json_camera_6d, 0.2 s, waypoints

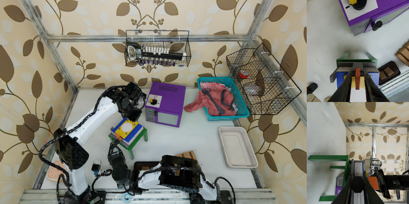R -198 215 788, -39 -71 59, -2 -63 -78, 20. L -97 80 842, 17 42 89, 81 45 -37, 25. Camera 907, -1 -63 -78
{"right": {"position": [-0.198, 0.215, 0.788], "rotation": [-0.920, 0.318, -0.229, -0.024, -0.629, -0.777], "gripper": 0.020}, "left": {"position": [-0.097, 0.080, 0.842], "rotation": [0.554, -0.789, 0.266, 0.815, 0.449, -0.368], "gripper": 0.025}}

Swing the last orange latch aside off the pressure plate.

{"right": {"position": [-0.198, 0.215, 0.788], "rotation": [-0.920, 0.318, -0.229, -0.024, -0.629, -0.777], "gripper": 0.012}, "left": {"position": [-0.100, 0.075, 0.832], "rotation": [0.549, -0.799, 0.245, 0.814, 0.445, -0.372], "gripper": 0.007}}
